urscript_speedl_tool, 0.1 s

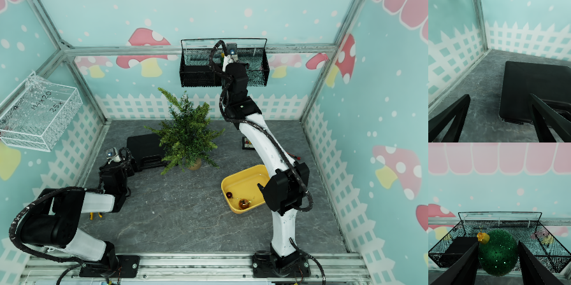R 50 398 690, -4 -10 99, 100 -1 4, 55. L -411 762 511, -33 27 90, 94 0 34, 91. Camera 873, 0 78 63, 100 0 0

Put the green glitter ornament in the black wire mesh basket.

speedl(in_tool([-0.017, -0.027, 0.090, -0.07, 0.15, -0.03]), a=5) # right
rq_move(117) # right
speedl(in_tool([0.000, 0.000, 0.000, 0.00, 0.00, 0.00]), a=5) # left
rq_move(0) # left
